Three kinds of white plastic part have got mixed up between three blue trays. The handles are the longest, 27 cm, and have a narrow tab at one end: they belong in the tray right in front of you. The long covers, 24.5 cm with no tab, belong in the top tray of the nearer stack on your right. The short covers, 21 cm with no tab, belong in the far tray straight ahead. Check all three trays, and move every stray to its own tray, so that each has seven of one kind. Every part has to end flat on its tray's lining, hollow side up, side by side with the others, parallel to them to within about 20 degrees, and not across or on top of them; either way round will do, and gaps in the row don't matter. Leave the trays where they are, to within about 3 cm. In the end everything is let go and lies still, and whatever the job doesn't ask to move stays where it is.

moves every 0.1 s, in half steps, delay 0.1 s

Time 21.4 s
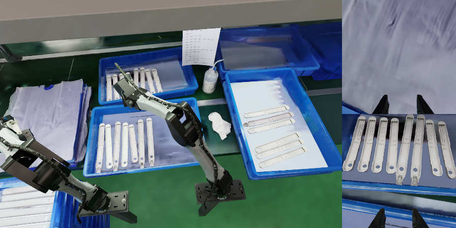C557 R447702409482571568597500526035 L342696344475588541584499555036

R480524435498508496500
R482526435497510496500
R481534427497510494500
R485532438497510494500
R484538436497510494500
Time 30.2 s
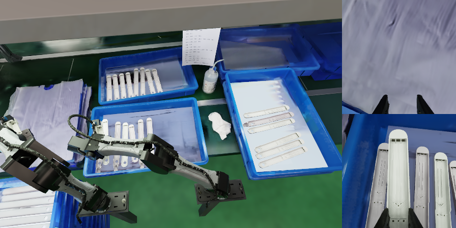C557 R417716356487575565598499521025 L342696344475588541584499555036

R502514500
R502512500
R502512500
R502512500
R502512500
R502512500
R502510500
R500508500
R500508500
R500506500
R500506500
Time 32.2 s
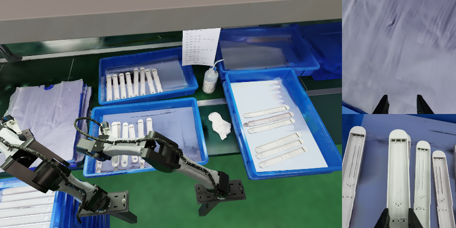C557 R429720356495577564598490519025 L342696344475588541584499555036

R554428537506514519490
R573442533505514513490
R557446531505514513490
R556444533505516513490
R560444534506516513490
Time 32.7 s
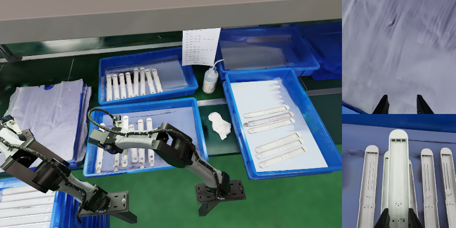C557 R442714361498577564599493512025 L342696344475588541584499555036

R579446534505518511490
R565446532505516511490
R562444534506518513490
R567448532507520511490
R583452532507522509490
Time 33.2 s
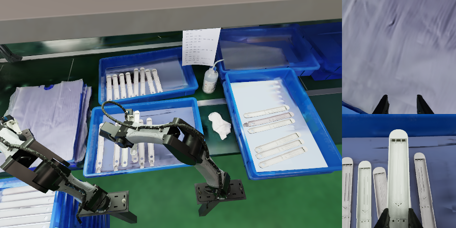C557 R455711365502577564600494503025 L342696344475588541584499555036

R567452530507520509490
R569450531507520509490
R573450531507522507490
R589452531507524505490
R575456529507520505490
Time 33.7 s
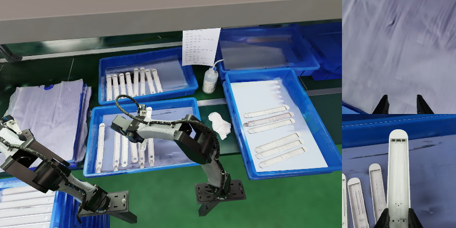C557 R468708370509577564600496492025 L342696344475588541584499555036

R577456528507522505490
R581456526508522503490
R593456527508526503490
R579458526508522503490
R580458524508522501490
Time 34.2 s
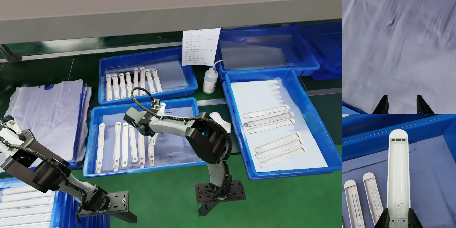C557 R483705375516577562598497479025 L342696344475588541584499555036

R584460524508522501490
R598460524506526501490
R584460522508522501490
R580458520508522501490
R585462516506524499490
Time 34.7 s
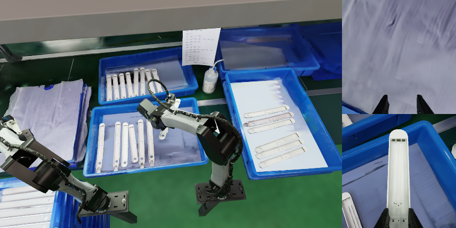C557 R498702379524577560594498466025 L342696344475588541584499555036

R597462518506526499490
R585464516506522499490
R583462512506522499490
R585462510506522497490
R598460510504526497490
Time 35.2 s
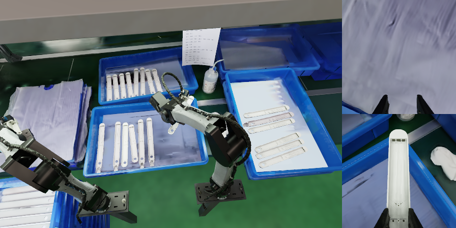C557 R511699383531576556588498453025 L342696344475588541584499555036

R586464506504522497490
R584464506504522497490
R586464506504520497490
R596462508504524497490
R584464504504520497490
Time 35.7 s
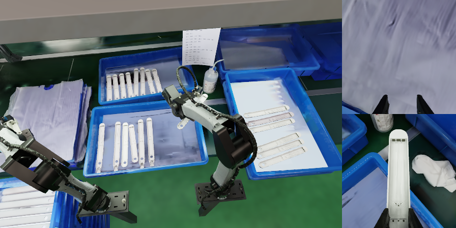C557 R526696385539576551580499440025 L342696344475588541584499555036

R580464504502518496490
R582464506502518496490
R592462509502520496490
R575462509504518498490
R571458511506516499490
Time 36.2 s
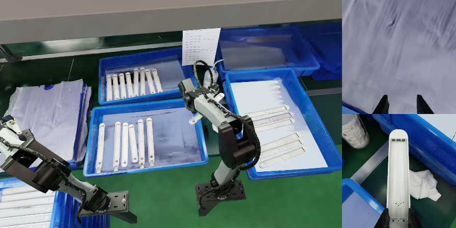C557 R543695387548576543570496429025 L342696344475588541584499555036

R573454515508516501490
R584452518508520501490
R571454517508516501490
R566458518506514501490
R571466517504514500490
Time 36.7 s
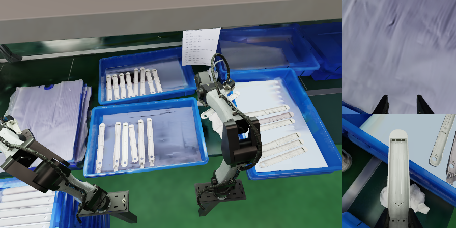C557 R558691390554575538560497420025 L342696344475588541584499555036

R582468520502518500490
R571476515502514500490
R567478516502514500490
R571478517502514500490
R581474526502516500490
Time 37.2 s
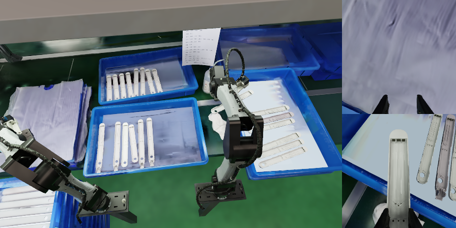C557 R572688392558576531550498414025 L342696344475588541584499555036

R570476519502512498490
R569478516502512498490
R571480517502512500490
R584480524504514500490
R572482517504512500490
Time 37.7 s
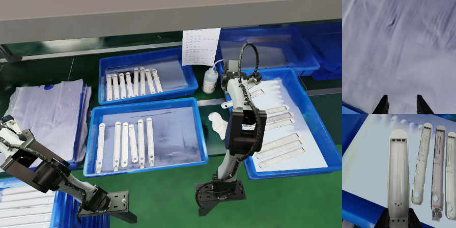C557 R587687396561576525541497409025 L342696344475588541584499555036

R571488517502510498490
R572488521504510498490
R579490526504512498490
R588500525506512499490
R586506523506512499490
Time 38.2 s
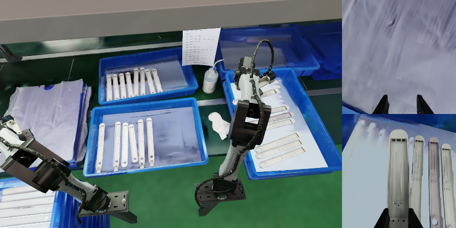C557 R602689399563576518531496405025 L342696344475588541584499555036

R574518523506510499490
R566526524506510499490
R550536522506508497490
R538540519508508497490
R526524515508504497490
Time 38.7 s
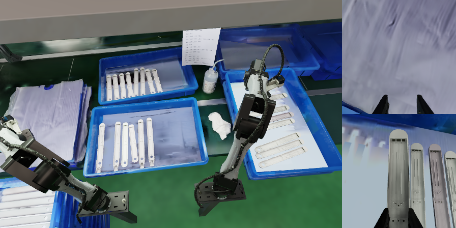C557 R614698401563577512524495403025 L342696344475588541584499555036

R519524508508504497490
R515526506506504497490
R514528504506504497490
R514528504504504498490
R512514501504504498490
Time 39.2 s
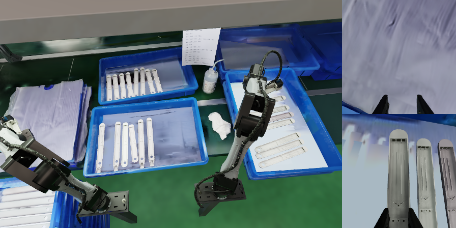C557 R615705403564576513523496403025 L342696344475588541584499555035

R512508503504504497490
R512508499506504497490
R512512499504504498490
R510514497
R512508499
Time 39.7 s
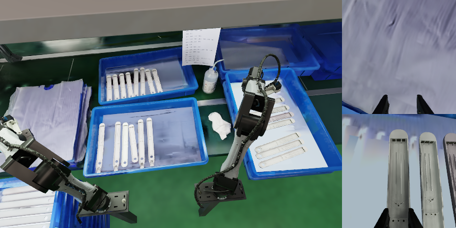C557 R615709403564576513523497403025 L342696344475588541584499555035

R510506499
R510506499
R510504499
R510502497
R510500497
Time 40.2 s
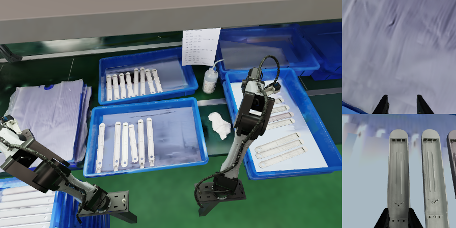C557 R616711403564576513523497403025 L342696344475588541584499555035

R510498497
R511498495
R511498495
R508498497
R506498499
hold
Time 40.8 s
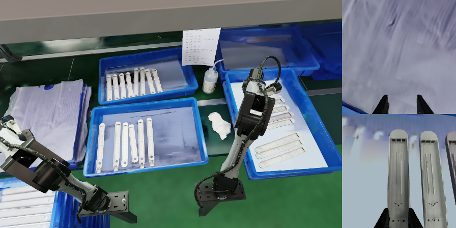C557 R617711403564576513522498403025 L342696344475588541584499555035

hold
hold
R500500500500500498514
R500500500500500498510
R500500500500500500506
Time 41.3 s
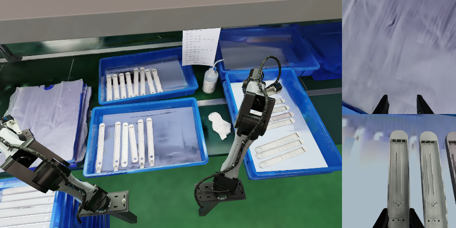C557 R617711403564575513522499402032 L342696344475588541584499555035

hold
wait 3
R500486498
R500472498
R500460498
R502444502
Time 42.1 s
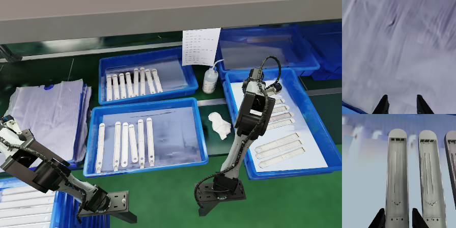C557 R617711402564576512522497402034 L342696344475588541584499555035

R503424488502500502500
R503406472501498506500
R502408448503498512500
R500412436502496516500
R495440429502494520500
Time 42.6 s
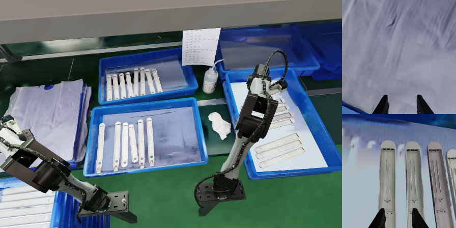C557 R618701398562578510520497402034 L342696344475588541584499555035

R489472428497490522500
R483494444496490520500
R483506460498490518500
R485504474500490514500
R485502476503490510500
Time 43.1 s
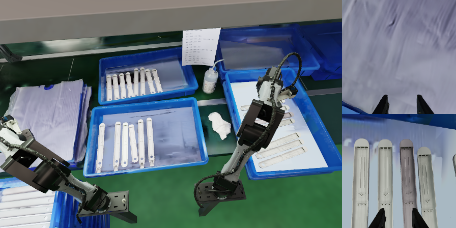C557 R619699386553584508520496402034 L342696344475588541584499555035

R490496481505492509500
R492490487507492505500
R494482499510492503500
R494484501510494503500
R496486503510494501500
